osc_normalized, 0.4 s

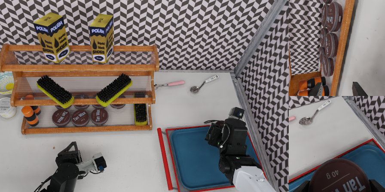R 370 -375 127, 73 -31 -62, -39 -92 -1, 72. L 338 146 69, 92 -6 -38, -38 -15 -91, 39. Camera 9 -3 895, 55 -11 -83, -6 -99 9

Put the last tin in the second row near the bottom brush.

[-0.045, 0.348, 0.000, -0.012, -0.016, 0.128, -0.43, 0.001, 0.000, -0.001, -0.003, 0.002, -0.001, 0.14]
